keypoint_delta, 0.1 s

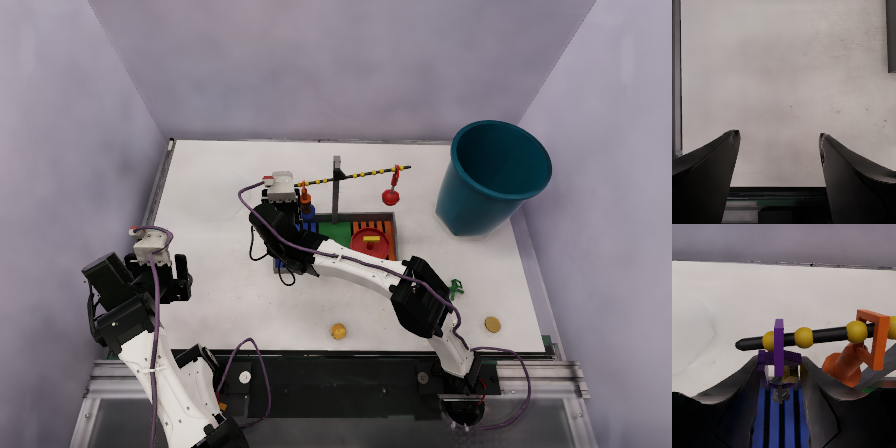R -109 775 517, -4 18 98, 100 -2 4, 30. L -346 786 302, 1 65 76, 100 -1 0, 63. Camera 987, 2 87 49, 100 -2 0

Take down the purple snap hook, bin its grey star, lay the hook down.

R500485499523502501464502499 L500500500504500500495500500
